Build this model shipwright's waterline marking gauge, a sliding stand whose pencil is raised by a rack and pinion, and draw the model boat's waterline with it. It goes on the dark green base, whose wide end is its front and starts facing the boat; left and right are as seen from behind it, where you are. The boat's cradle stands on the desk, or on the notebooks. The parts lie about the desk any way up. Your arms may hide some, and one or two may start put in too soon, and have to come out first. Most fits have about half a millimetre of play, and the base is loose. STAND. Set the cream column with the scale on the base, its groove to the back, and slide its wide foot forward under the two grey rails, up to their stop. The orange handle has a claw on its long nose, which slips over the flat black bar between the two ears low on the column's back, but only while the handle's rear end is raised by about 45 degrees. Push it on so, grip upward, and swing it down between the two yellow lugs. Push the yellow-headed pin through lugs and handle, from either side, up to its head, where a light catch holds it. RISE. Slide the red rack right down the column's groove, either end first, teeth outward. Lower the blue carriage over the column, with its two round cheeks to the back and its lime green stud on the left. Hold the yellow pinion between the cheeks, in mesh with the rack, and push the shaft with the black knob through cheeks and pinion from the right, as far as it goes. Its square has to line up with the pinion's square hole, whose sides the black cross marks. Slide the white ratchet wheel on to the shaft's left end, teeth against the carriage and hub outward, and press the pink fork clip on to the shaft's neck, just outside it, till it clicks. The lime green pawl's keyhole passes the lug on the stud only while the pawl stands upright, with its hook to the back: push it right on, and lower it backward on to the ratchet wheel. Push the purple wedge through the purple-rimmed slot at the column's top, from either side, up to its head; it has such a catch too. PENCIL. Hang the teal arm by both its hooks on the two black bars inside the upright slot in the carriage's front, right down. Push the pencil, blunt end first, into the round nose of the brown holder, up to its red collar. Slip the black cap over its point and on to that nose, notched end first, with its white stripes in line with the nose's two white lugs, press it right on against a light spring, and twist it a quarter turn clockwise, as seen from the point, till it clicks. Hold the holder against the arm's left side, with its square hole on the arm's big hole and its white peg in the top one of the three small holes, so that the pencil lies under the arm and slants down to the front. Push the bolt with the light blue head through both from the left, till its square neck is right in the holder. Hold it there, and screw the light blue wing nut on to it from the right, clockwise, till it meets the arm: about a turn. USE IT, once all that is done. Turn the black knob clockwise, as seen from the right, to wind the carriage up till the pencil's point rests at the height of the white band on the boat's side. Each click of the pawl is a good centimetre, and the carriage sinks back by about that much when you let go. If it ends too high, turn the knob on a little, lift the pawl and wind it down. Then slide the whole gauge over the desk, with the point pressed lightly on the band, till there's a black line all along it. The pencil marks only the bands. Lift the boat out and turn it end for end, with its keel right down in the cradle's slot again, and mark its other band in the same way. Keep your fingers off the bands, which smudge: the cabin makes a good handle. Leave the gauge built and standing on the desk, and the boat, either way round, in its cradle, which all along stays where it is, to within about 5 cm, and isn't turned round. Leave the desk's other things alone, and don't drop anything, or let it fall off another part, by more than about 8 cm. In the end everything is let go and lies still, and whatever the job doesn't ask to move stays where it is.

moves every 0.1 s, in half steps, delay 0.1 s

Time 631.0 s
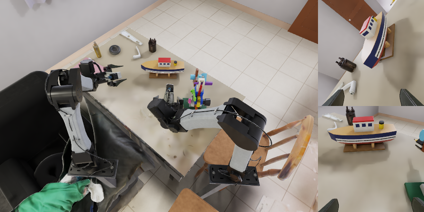C558 R507689380505539592600503494091 L449693418587519546519573434069

R479498562503492492500
R478494574506492497500
R479494592508494497500
R484500569505494497500
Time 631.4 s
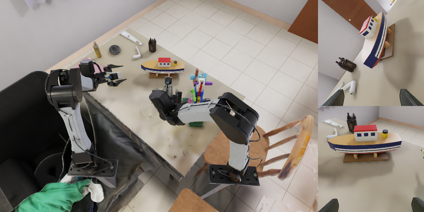C558 R506689391505535593600502494091 L449693418587519546519573434069

R481500568505492497500
R477496576506492499500
R477494592508492499500
R482500568505494497500
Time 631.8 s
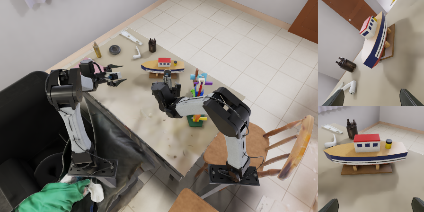C558 R506689402504532595600502495091 L449693418587519546519573434069

R481500568505492497500
R478496574506492499500
R481496580508494501500
R486500571506494499500
